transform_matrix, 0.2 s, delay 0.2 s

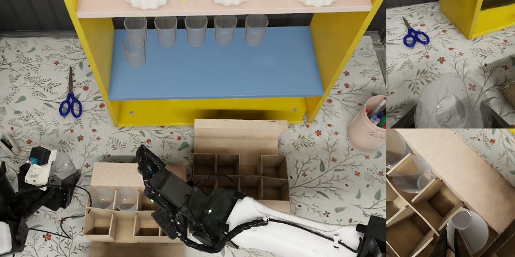R 223 44 82, 34 38 -86, 70 -71 -4, 10. L 326 300 24, 78 -37 -50, -42 -91 0, 72. Camera 2 -8 869, 46 0 -89, -1 -100 0
right matrix: 0.630 0.699 0.337 0.223 0.590 -0.714 0.378 0.044 0.505 -0.039 -0.862 0.082; gripper: 0.010
left matrix: 0.456 -0.420 0.784 0.326 -0.207 -0.907 -0.366 0.300 0.866 0.005 -0.501 0.024; gripper: 0.072

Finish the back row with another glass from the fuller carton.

right matrix: 0.622 0.701 0.348 0.226 0.615 -0.713 0.337 0.044 0.484 0.005 -0.875 0.076; gripper: 0.009
left matrix: 0.437 -0.430 0.790 0.329 -0.207 -0.903 -0.377 0.299 0.876 0.001 -0.483 0.029; gripper: 0.073
